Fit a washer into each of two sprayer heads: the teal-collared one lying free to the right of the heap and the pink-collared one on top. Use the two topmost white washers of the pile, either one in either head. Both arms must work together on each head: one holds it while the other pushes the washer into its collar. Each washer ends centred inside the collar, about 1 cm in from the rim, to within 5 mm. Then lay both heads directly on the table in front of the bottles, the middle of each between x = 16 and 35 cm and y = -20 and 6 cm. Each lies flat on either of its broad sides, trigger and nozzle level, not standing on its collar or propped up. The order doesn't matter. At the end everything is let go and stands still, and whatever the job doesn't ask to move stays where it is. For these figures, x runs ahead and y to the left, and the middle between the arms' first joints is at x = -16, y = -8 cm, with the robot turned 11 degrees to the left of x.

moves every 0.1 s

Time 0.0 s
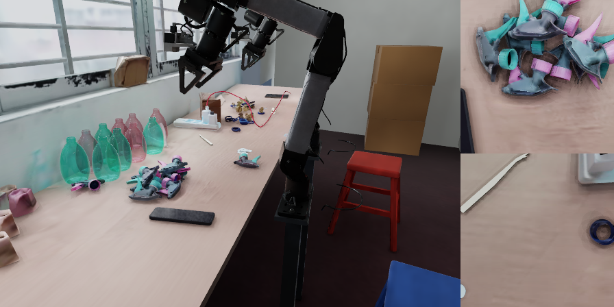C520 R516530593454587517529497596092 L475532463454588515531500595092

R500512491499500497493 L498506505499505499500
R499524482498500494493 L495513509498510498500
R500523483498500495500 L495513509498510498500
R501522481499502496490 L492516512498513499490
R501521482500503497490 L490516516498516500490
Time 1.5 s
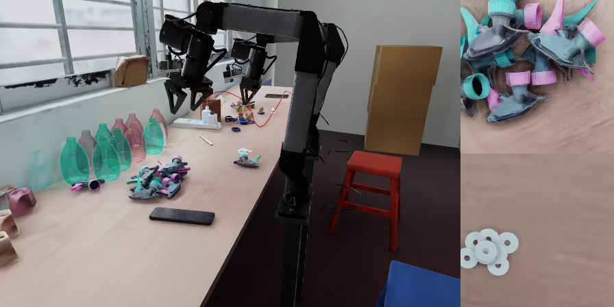C520 R517561569477597507526499597056 L469548471468593520564505576070

R499527485499504494490 L494517517500516498493
R499530483499504493490 L494517518500517499493
R501537477499503491494 L493520521499520498500
R501529483499503493500 L495518518500516498500
R501529484499504493488 L495518518500516498493
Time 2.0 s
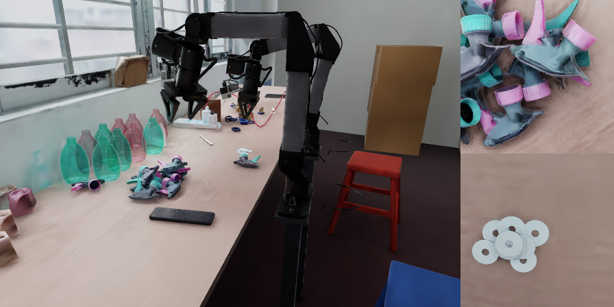C520 R516574561487599504527499596043 L466555475475594522577506564062

R500530483499504493489 L495518518500517498493
R501538477498503490494 L494521521499519497500
R503530482498502491500 L496518518500516497500
R503532487497503492500 L494519520499519497493
R503535490496503492500 L493521522499522497493
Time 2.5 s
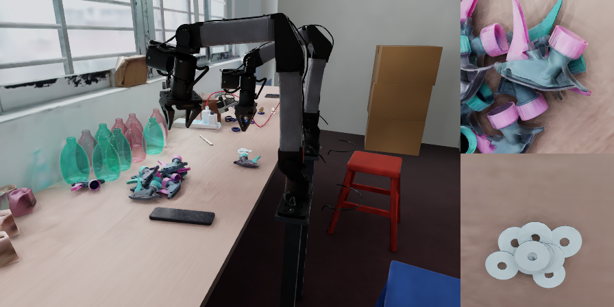C520 R515584555495600503528498596035 L464562479481596522586505551055

R505531491497502492500 L494517520500519498500
R505520493498501494500 L493517521500522498493
R504506494498501498500 L492514520500524499493
R504502495 L491518522500525498493
R507502495499500497500 L493521521500522497500
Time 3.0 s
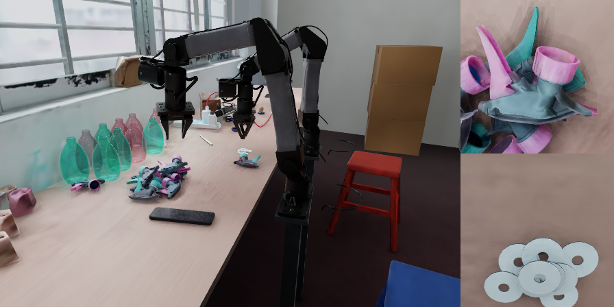C520 R514591554498600502530499596035 L460572484492598520596502527043

R508502496499500496500 L496519519500519497500
R508502497499500496500 L497513517501516499500
R508502499499500497500 L497506514502512500500
R508502500500500497500 L498506511502510499500
R507501500500500497500 L499507509501509499500
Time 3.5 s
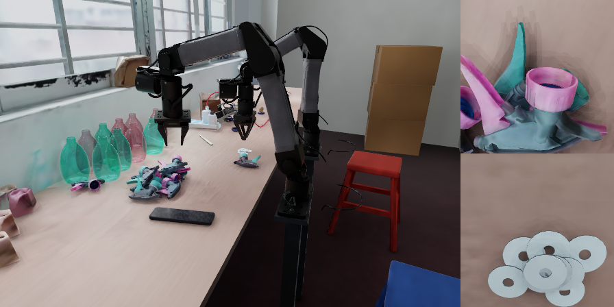C520 R515592553500600501530499596035 L459577487496598519599501514042

R504499500 L500509509501510498500
R502499500 L501509508501510498500
L502509508501510497500
L503510507501509497500
L503508507501507497500
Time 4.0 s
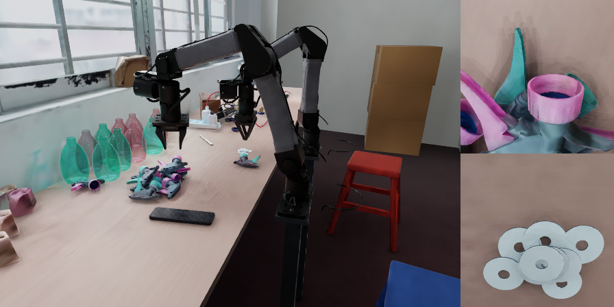C520 R517592554502600501530499595035 L458580487497598519600502506042

R498499500 L503505507501506498500
R498499500 L504504507501504497500
R498499500 L505503507501504497500
R498499500 L505503506501503497500
R498499500 L505503506501503497500
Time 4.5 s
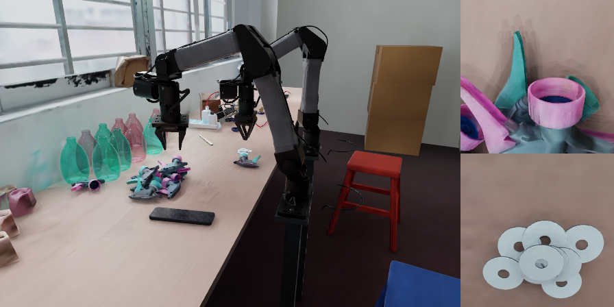C520 R517592554502600501530499595035 L458581488497598519600502504042

R498499500 L504503505501503497500
R498499500 L504501504501502497500
R498499500 L503499503
L503497502
L504498500
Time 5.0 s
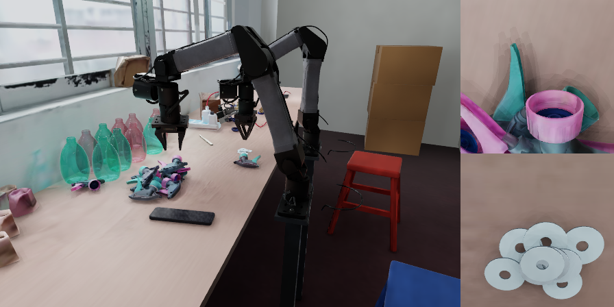C520 R516592553501600501530499595035 L458582489499598520600501502042

L505499499
L504500498
L502500499
hold
hold
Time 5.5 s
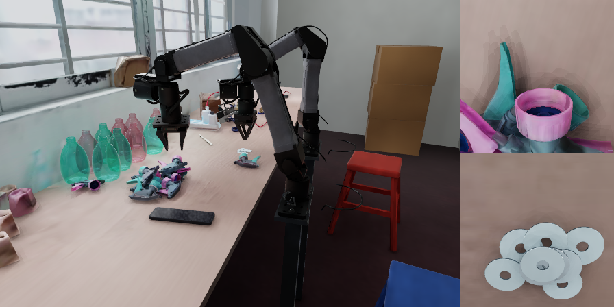C520 R516592553502600501530499595035 L459582489501598519600499501042

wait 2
R497502501501496501500 L501510506499500501500
R495503501502493502500 L502518510498500501500
R495503501502492503500 L502520510
R492504501503489504500 L499525506497498501500
R490505503503488505500 L495525502498497502500
R490506504504488506500 L494525500498496502500
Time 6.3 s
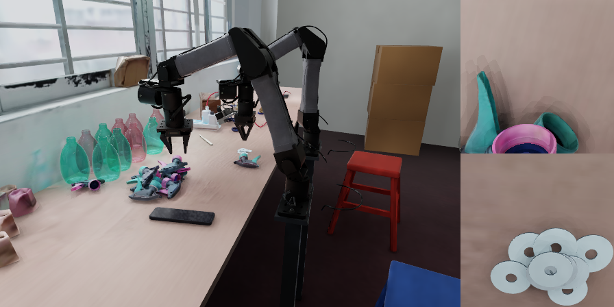C520 R516592553501600501523499597035 L461586493503598519600497499042

R491507505504490505500 L494521500498497503500
R493508506504491504500 L494519500498497503500
R495509506504491504500 L494518500498497503500
R497510506504492503500 L494517499498497503500
R498512506504494502500 L495518498498497502500
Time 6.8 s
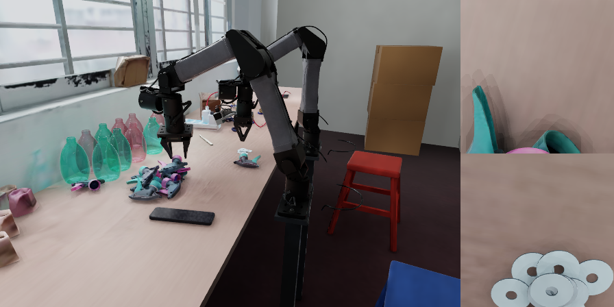C520 R513593553497600502513499599035 L461591494502598519600498500042

R497513507504496502500 L495517498498498502500
R497515507504498502500 L495518498498498502500
R498513507503498502500 L496515498498498502500
R498509506503499502500 L497513498498498502500
R498507506503499502500 L497510498498498502500
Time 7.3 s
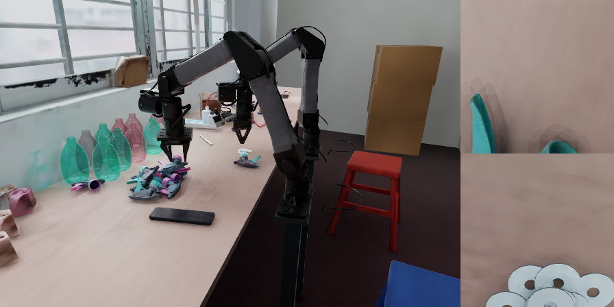C520 R513595553496600502512498599035 L460593494502598519600498499042

R499506506503499502500 L497510497498498502500
R499506506503499501500 L497509497498498502500
R500506506503499501500 L497509496498498502500
R500505505 L497507496497498502500
R500503504 L497505497498498502500
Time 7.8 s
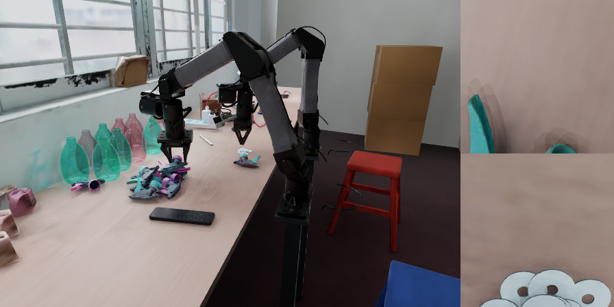C520 R513597554495600504511496599035 L460595494501598518600499501042

R499501503 L497503499
hold
hold
hold
hold
hold
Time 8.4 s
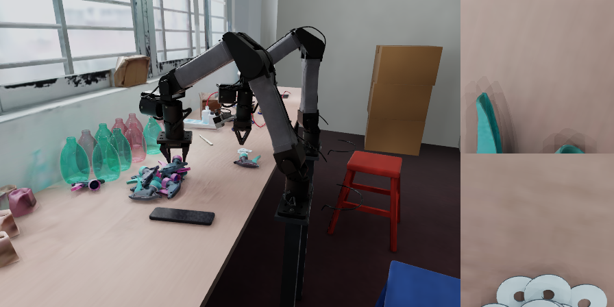C520 R512597554495600505510495599035 L459595494500599517600500502042

L501499500500500499460
L501500500500500499460
L501499500500500499470
L501499500500500500470
L501499500500500500470
L500488498
L500477496
L502465498505501499490
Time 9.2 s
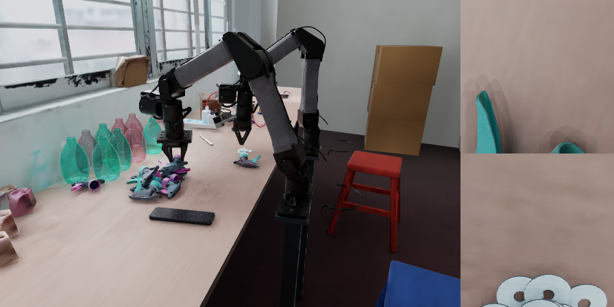C520 R512597554495600505510495599035 L460595494500599517600499502031

L503455500510503500490
L510447506517505499490
L515439510523507500490
L518442515527508501490
L519450518529510502490
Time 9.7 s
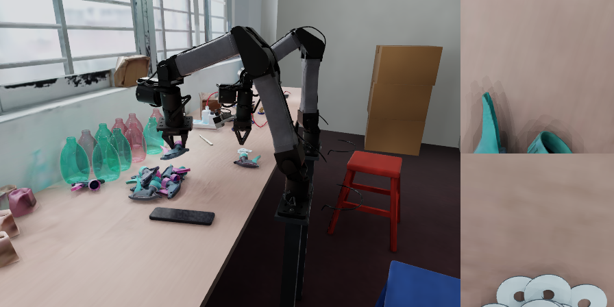C520 R512597554495600505510495599035 L461582496503594533600498498031

L519463518530510502490
L521474516530510500490
L518478516531510501490
L513475518532510505490
L511473520534510507490
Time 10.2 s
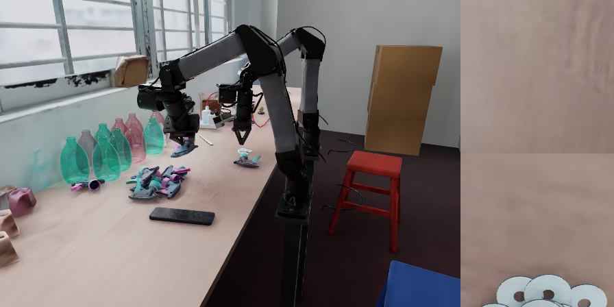C520 R512597554495600505510495599035 L469580499513581558599493488031

L512472521534510508490
L511472522535509508490
L512472521535509508490
L512472520535508509490
L511471519534508509490
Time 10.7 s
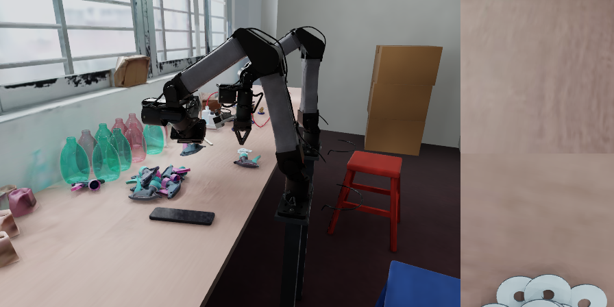C520 R512597554495600505510495599035 L475580505519558579598497478031

L507472514528506509490
L504472513525505508490
L505476511523504507490
L507480510521504505490
L507483509520504504490
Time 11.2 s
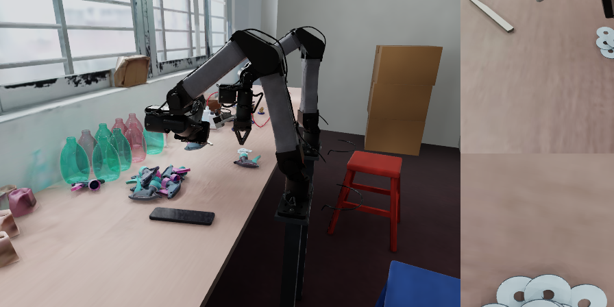C520 R512597554495600505510495599035 L478577509522542588596506473031

L504483507517503504490
L505486506517503503490
L507488507518503502490
L507490507517503501490
L505489506515503502490
